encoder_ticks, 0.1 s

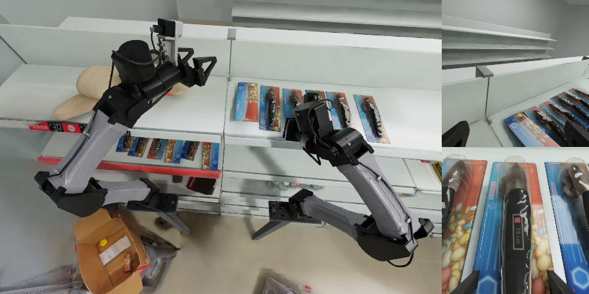R joints 37 50 70 -64 31 26, 225 -234 313, 79 -5 -61, -5 -100 1, 62. L joints -35 64 87 -23 6 -12, 281 88 514, 76 -65 -1, -63 -75 20, 91. Camera -195 4 842, 51 3 -86, 7 -100 1
2465,2615,2842,1316,2403,2346,62,1655,2775,3040,1784,2120,1910,91

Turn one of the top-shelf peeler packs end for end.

2466,2615,2841,1317,2404,2346,77,1655,2775,3040,1784,2120,1910,92
